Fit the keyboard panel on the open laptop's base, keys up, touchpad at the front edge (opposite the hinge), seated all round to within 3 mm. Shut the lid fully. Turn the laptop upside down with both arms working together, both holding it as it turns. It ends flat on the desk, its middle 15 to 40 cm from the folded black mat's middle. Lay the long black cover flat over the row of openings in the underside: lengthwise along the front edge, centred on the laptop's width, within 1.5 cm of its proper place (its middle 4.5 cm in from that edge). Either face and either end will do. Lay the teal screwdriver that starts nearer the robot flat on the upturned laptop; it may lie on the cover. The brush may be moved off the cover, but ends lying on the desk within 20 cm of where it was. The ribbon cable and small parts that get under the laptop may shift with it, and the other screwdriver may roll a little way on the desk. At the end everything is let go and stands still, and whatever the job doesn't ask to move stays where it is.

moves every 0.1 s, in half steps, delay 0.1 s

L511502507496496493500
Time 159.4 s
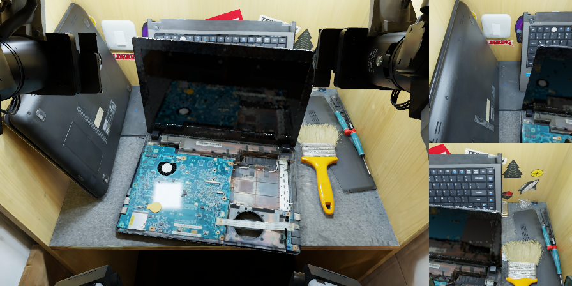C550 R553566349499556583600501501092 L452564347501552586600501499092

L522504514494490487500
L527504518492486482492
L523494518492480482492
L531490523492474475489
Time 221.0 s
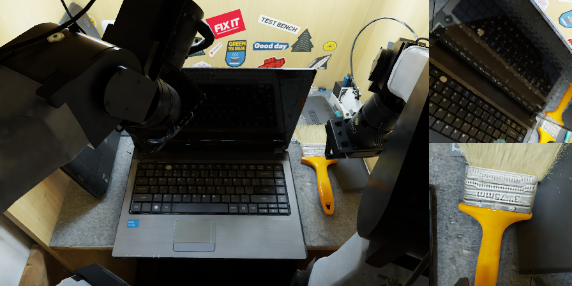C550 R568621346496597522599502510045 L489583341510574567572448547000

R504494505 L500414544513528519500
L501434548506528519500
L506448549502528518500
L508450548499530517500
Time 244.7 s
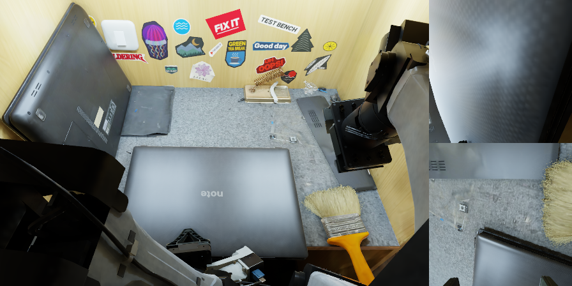C550 R558606338501591541514541410058 L494635311492556582505583444045

L499508496
L501504497
L503502497496496499490
L505502496496496499490
L505502496496496499490
L506502498495496497490
L508502497495496497490
L505502496496496499490
L505502496495496497490
L508502497495496497490
L507502496495496497490
L505502496495496497490
L508502497495496497490
L508502497495496497490
L505502496495496497490
L505502496495496497490
L513474500505502496490
L520444502517506494490
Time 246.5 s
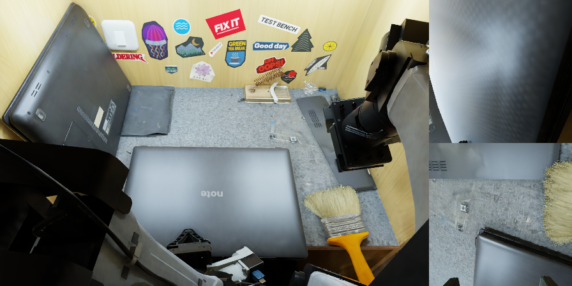C550 R558606338501591542514541410058 L494635311492556583504583444044

L520424508520508497490
L517418518520508497460
L515418526516506497463
L514416535516504499465
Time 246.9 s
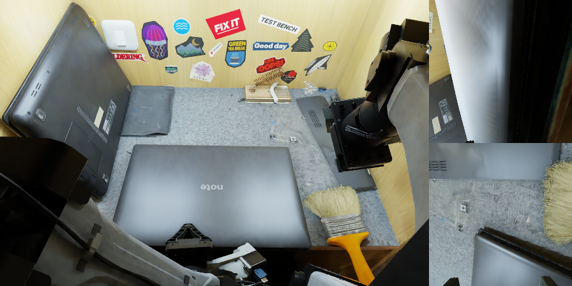C550 R558606338501591542514541410058 L494626311493552585500585448035

L517414545516500499466
L521408554518498496467
R496504487509498501500 L517402564518494498468
R490508472518496504500 L510400568520492502469
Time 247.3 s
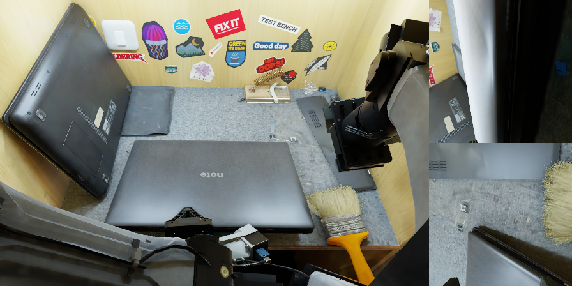C550 R558606339501591542515542410058 L494618316492554584501584446030

R475518445531496511500 L508404567518488504471
R466524429537494517500 L504412562516486505472
R448526427537494523500 L501434548509488508474
R438524436536492526500 L498446539506490511474
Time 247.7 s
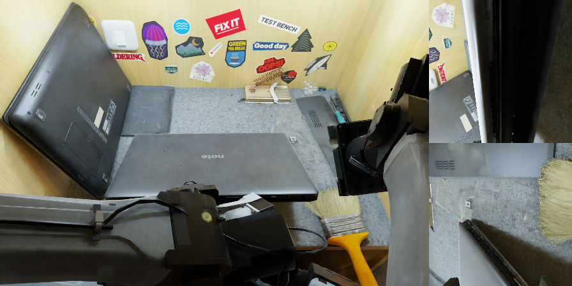C550 R556607331501582557513557419058 L495610323487554583502584445026

R445522457527490523500 L500456530508492510475
R449514473520492523500 L500462525509494508490
R448508484518494523500 L501468521510494505490
R447508482519500525500 L500470519512496504490
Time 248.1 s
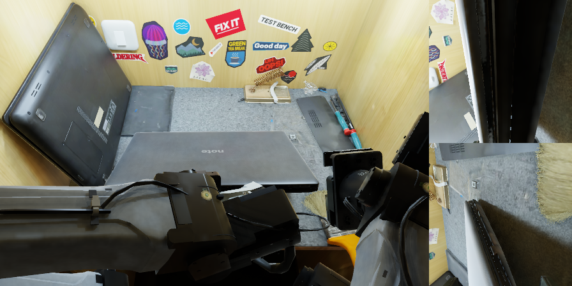C550 R551607324496572569510569428058 L495608325485556581501582443026

R451508481520504527500 L500470519512496504490
R463510485513504525500 L500470519512496504490
R467510490508502523500 L500470519512496504490
R466510494506500519500 L500470519512496504490
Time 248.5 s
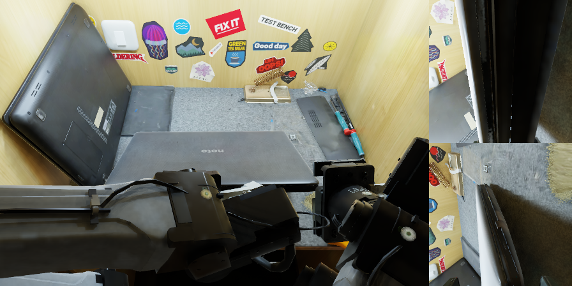C550 R545605322492563577505578437058 L495608326484556581501582443026

R468510494506502517500 L500470519512496504490
R470512493504502518500 L500470519512496504490
R479516494501504516500 L500470519512496504490
R490514497499504511500 L499472517513496506490
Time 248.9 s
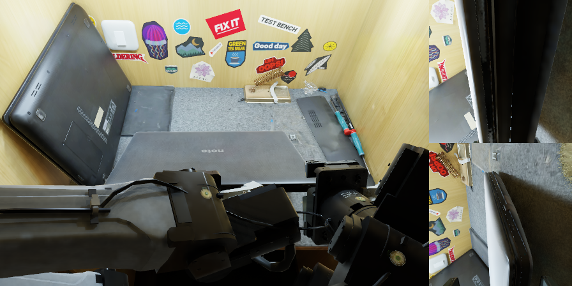C550 R540604321488558580503581442058 L495608326484556581501582443026

R500512500498504507500 L497474516515496506490
R503508501499504504500 L497476516515496506490
R503508501 L497476516515496508490
R503510501497504505500 L497476516515496508490
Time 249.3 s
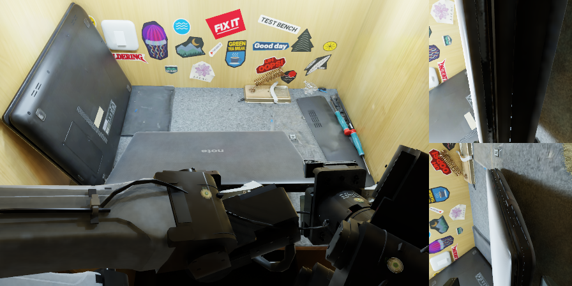C550 R540603321488557581502582443058 L495608326484556581501582443026

R502512499497504505500 L497476516515496506490
R502512499497504505500 L497476516515496506490
R502512499497504505500 L497476516515496506490
R502512499497502505500 L497476516515496508490
R502512499497502505500 L497476516515496508490
R500512500497502505500 L497476516515496506490
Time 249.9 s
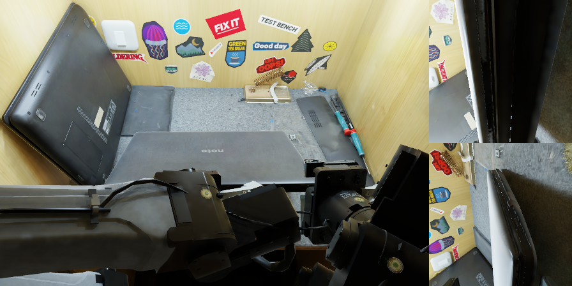C550 R540603321488557581502582443058 L495608326484556581501582443026

R497512499 L497476516515496506490
R497512499 L497476516515496506490
R497512499 L497476516515496506490
R497512499 L497476516515496508490
R497512499 L497476516515496508490
R496526493499500504500 L497476516515496506490
R494542487504498505500 L497476516515496506490
R493548511508500504500 L497476516515496508490
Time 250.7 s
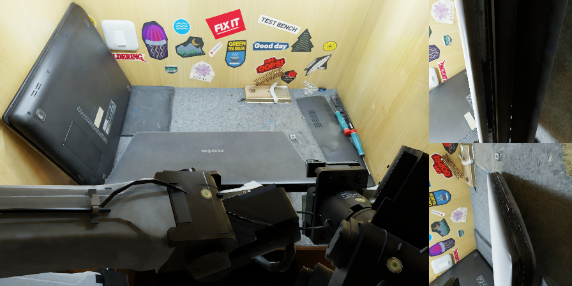C550 R541604321490557582501582443058 L495608326484556581501582443026

R489542535510498503500 L497476516515496506490
R489534531504502507500 L497476516515496506490
R505548520492516513500 L497476516515496508490
R513548519491518511500 L497476516515496508490
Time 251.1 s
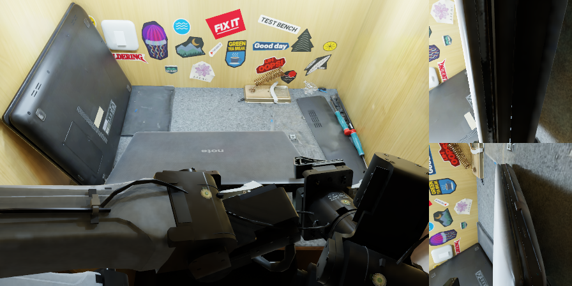C550 R538607326486550585507587450058 L495608326484556581501582443026

R508548518491514510500 L497476516515496506490
R508550512487512511500 L497476516515496506490
R508546510488510508488 L497476516515496508490
R505542509492508507488 L497476516515496506490
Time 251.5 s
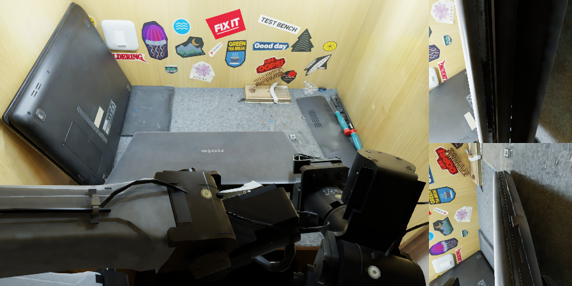C550 R539609330488550586503587450056 L495608326484556581501582443026

R501538504491506505460 L497476516515496506490
R502534499491506505460 L497476516515496506490
R504522499496506506471 L497476516515496508490
R502520499496504506474 L496476514515496508490
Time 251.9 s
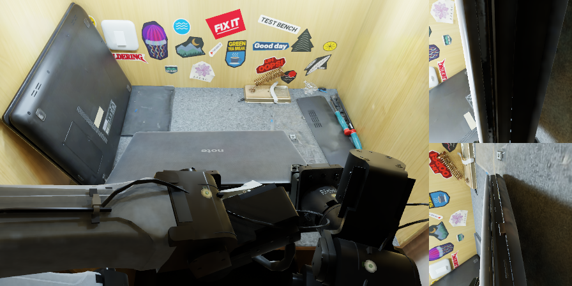C550 R539612330489552585502585448027 L495608326484556581501582443026

R502520499496504506473 L496476514515496508490
R502518499496504506473 L496476514515496506490
R502510499499504504490 L496476514513498506490
R501500497501502502490 L496476514513498506490
L496476514513498506490
L496476514513498506490
L496476514513498506490
L496476514513498506490
L496476514513498506490
L496474514513498506490
L496476514513498506490
L496476514513498506490
L496476514513498506490
L496476514513498506490
L496476514513498506490
L496476514513498506490
L496474514513498506490
R500484500494502502490 L496462512504498507490
R500468500488502502490 L496450512494498506490
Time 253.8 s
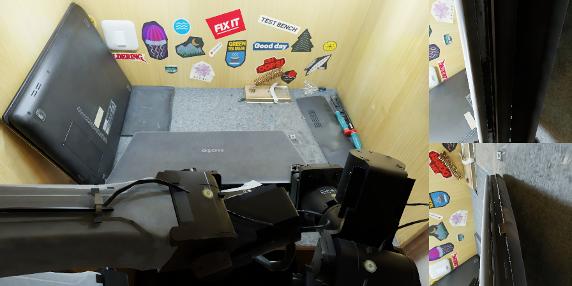C550 R539612330489552585502585448027 L495608326484556581501582443026

R501454502482504502490 L499436511486498503490
R501446504482504502490 L498434507482498502490
R501442504475504502490 L498428507476502498490
R503440503471504501490 L498422507470506493490
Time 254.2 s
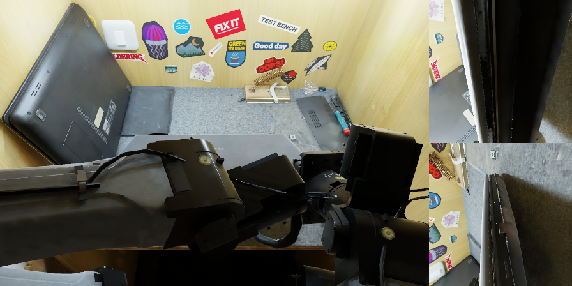C550 R539607330489563577502578437027 L494602326482566573501574433026

R503436503469504502490 L501426508467508496490
R503436501468506500490 L504432507466508499490
R506440500470506498490 L507436502468508498490
R508442497472506497490 L508438497468506498490
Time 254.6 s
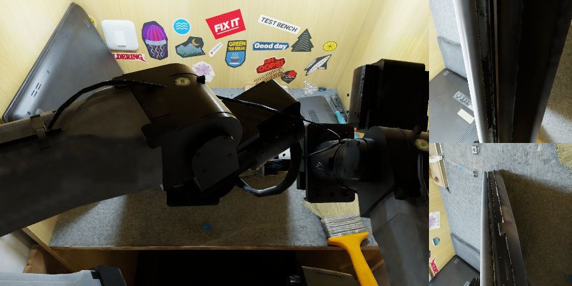C550 R538600328487579560501560420028 L494594326483581557500558418026

R508476497482504498490 L509472497480506496514
R507504502495504497490 L511504501490504497500
R505510503 L506506500497508491500
R505510503 L507504496498510482490
